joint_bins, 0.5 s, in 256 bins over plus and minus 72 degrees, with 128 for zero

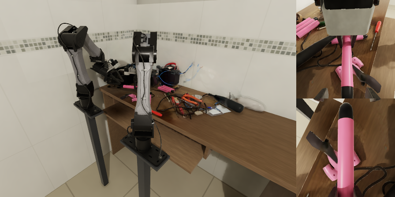R joints 40 118 96 -60 -25 -75, 277 101 89, -19 40 -90, 90 45 1, 19. L joints 31 84 41 -59 64 105, 230 200 111, 39 -81 -44, -91 -42 -1, 47. Camera -314 -545 490, 64 59 -49, 68 -74 0

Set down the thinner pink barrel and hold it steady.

128 128 127 129 128 128 17 121 126 122 147 128 112 128
